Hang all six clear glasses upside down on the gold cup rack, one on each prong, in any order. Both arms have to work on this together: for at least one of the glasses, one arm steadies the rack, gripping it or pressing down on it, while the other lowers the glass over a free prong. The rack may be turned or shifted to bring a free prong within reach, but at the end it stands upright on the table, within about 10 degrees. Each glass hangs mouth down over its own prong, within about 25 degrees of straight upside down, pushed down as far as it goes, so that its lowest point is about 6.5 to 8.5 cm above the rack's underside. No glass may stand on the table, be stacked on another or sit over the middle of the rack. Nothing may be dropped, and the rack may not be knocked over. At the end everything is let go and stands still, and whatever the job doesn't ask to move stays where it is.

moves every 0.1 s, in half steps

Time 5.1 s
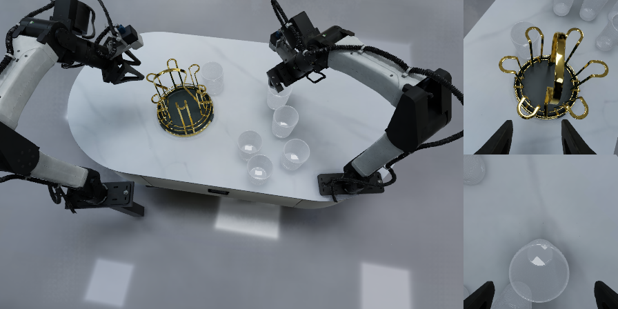C570 R538678380478592533583500556094 L436656372566573519529499404047

R494502500 L513486494500506494500
R496500499 L509490496499504496500
L504498493
L501500496
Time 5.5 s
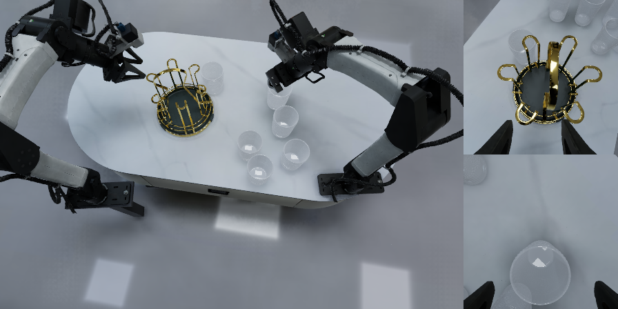C570 R537678381477592533582499557094 L437654371568571518526499404047

hold
hold
hold
hold
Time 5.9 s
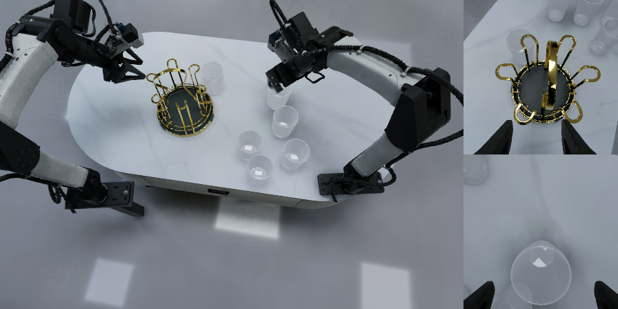C570 R537678380477592533582500558094 L437654371568571517526498403047

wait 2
R502510491502500501500 L509498494500502500500
R504518482 L517498487
R500532485 L526496481500504500500
R496526501507500504500 L529496478
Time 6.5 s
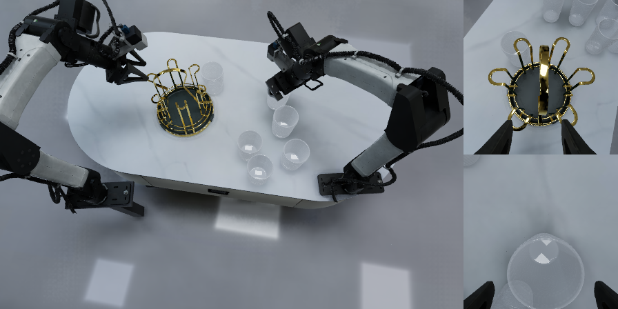C570 R538686377479593529581500559094 L441654369569571514522497403047

R490522515512502507500 L532510489
R489528522512502507500 L535526501
R487532522510502506500 L540544510504494501500
R487536522507502504500 L542556518505492503500
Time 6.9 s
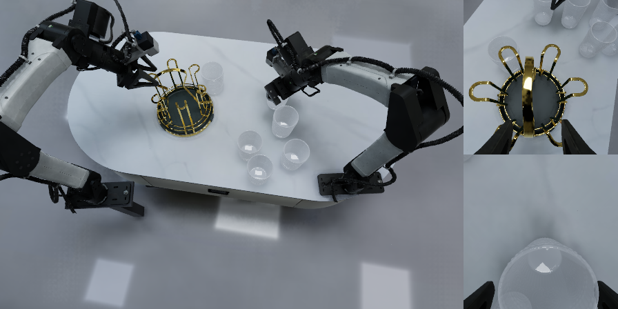C570 R537692378477592532581500559094 L447657367570571510519496402047

R491532519505504503500 L544556524505490503500
R493526514 L541556530505490503500
R497512513505504503460 L533552533504488501500
R497502511505502503460 L525548531504488501500
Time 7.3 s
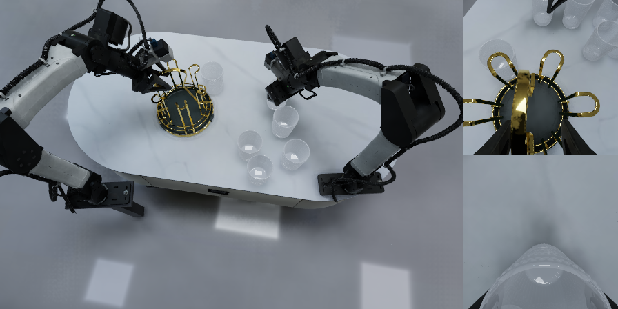C570 R536696379477592532581500559076 L454664368570571511519496402047

R498500509502502501460 L512532524505488503460
R500498508502504501460 L506522521505490503460
R500500508502504499460 L498518517503490503473
R500500508 L498520509501494502494
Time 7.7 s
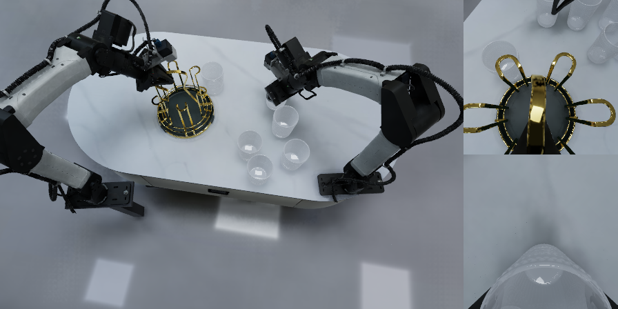C570 R536696379476591532581500559076 L456665369570571513521497402007

R500500508 L498520509501494504494
R502498506 L498520509501494504494
R502500506 L496518509501494504494
R501498504 L496518507501494504494
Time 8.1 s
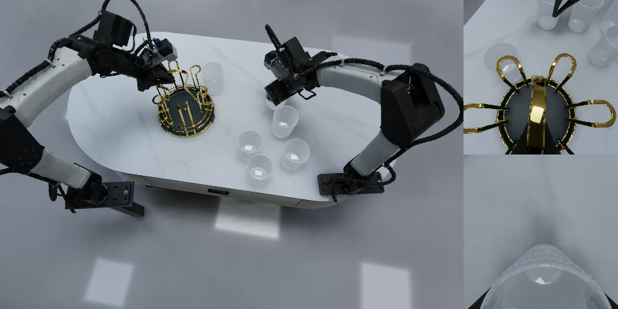C570 R536696379476591533581500559076 L456665370570570514522498402007

R501490504 L493518504499496504494
R501480504 L492518502500496506495
R501466504504500501490 L492518500498496507495
R501450504 L491518498498498507495
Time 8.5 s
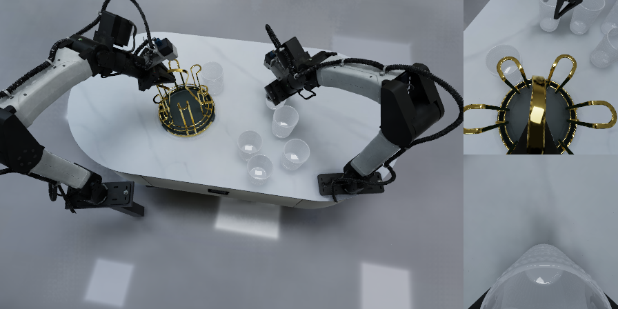C570 R536696379476591533581501558076 L457665371571569515522498402007

R497444505515494502490 L491518498498488507495
R493436506524492506490 L491516496498480507495
R487426506534488510490 L491516496496466507495
R482418503540484512490 L488516495494454508495
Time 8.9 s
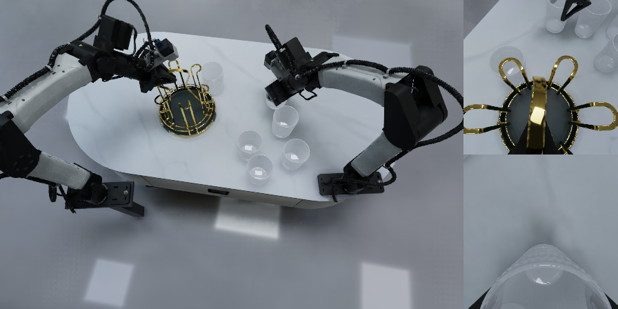C570 R536695378476591534581499559076 L457665371571568520527500404007

R478412504543484513490 L486516495492446508495
R475410509545484513490 L483516498490440509495
R473406509547484514490 L482516501489438507495
R471404508547484514490 L478516504489434507495
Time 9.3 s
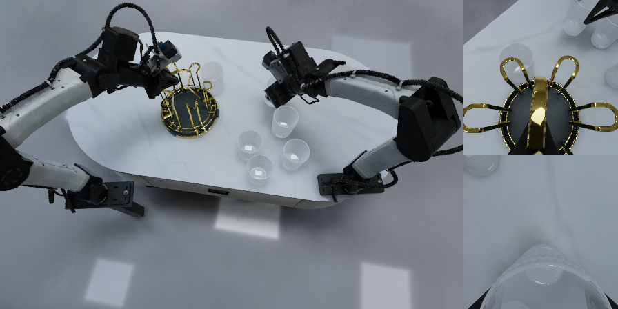C570 R533688376470584544576493565076 L459665369564568537549501413007

R470398506548486516490 L474516503489432507495
R469394506550486516490 L472516503487432506495
R468390504550486518490 L468516504487430506495
R468386504550486518490 L466516503489430505495
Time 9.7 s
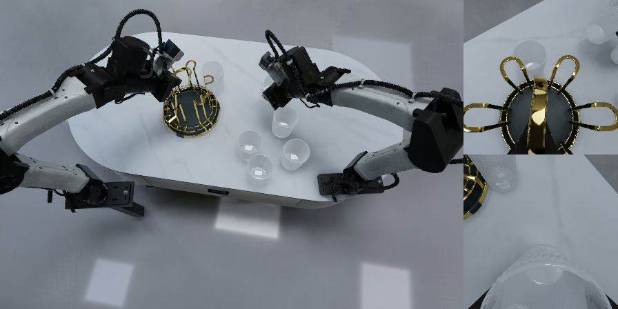C570 R529681374464577553571486569076 L460665370552568552570501429007

R468384502550488518490 L465516501489430505494
R468380502551488520490 L467516499488432503495
R467378499551488520490 L467516500488432503494
R468376498551490520490 L471516499488434503495
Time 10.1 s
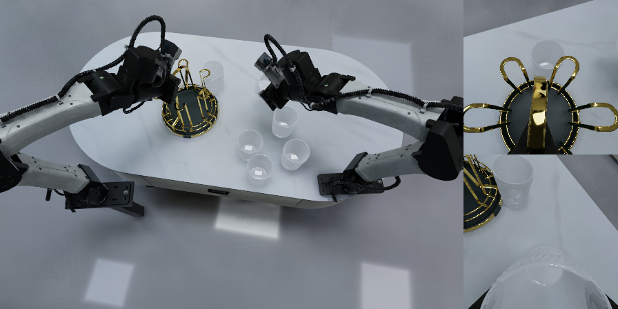C570 R525673371457567560566478572076 L460665370536568564587501451007

R468372496551490522490 L475516500488434503495
R468368496552490524490 L474514496488436503495
R470366496552490524490 L474514495486436504495
R471362493552490524490 L471514493486436504495
